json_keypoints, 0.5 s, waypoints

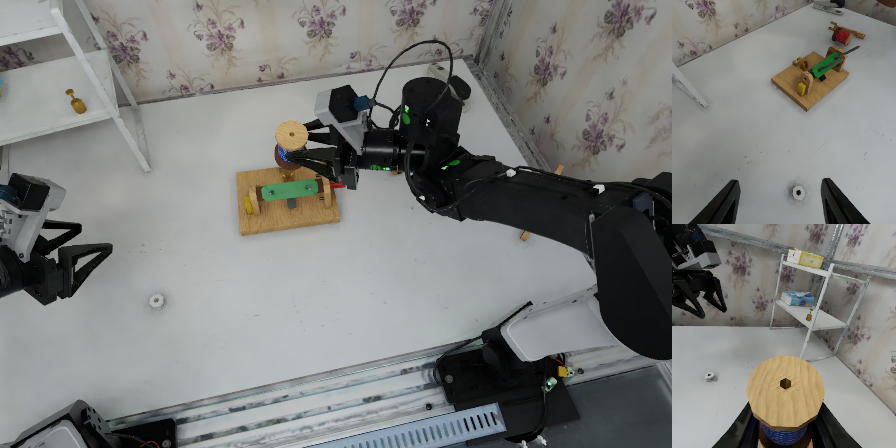R 308 -46 260, 35 93 -7, 92 -34 19, 36. L 245 259 206, 60 -60 -54, -71 -71 0, 60. Camera -115 -8 712, 52 -12 -84, -21 -98 0
{"right": {"points": [265.6, -157.8, 267.9, 282.2, -36.4, 254.5, 334.1, -55.3, 265.3]}, "left": {"points": [173.5, 330.0, 270.5, 217.1, 230.3, 206.1, 273.3, 286.7, 206.1]}}

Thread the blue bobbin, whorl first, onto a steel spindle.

{"right": {"points": [275.4, -179.3, 202.2, 285.9, -63.1, 172.3, 301.6, -63.1, 184.5]}, "left": {"points": [173.1, 330.4, 270.8, 216.8, 230.8, 206.2, 273.0, 287.2, 206.3]}}
